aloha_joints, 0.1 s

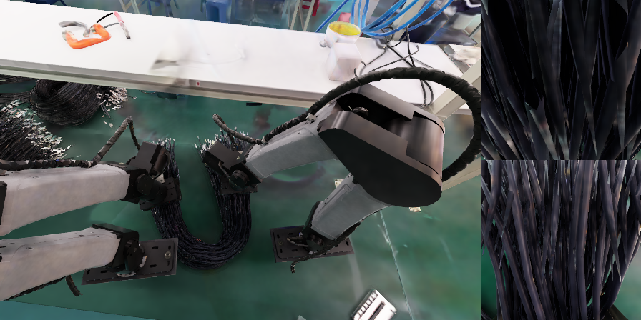R joints 52 93 35 -19 14 50, 194 -47 124, 31 2 -95, 1 -100 -2, 66. L joints -20 71 16 -21 0 -32, 171 168 118, 22 -8 -97, 20 -97 13, 66. Camera -80 -1 706, 54 -10 -84, -11 -99 5
[-0.344, 1.247, 0.284, -0.373, 0.006, -0.556, 0.71, 0.907, 1.620, 0.603, -0.338, 0.236, 0.870, 0.71]

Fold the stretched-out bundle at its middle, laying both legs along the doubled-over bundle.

[-0.234, 1.279, 0.158, -0.274, -0.010, -0.463, 0.27, 0.891, 1.733, 0.612, -0.206, 0.151, 0.726, 0.27]
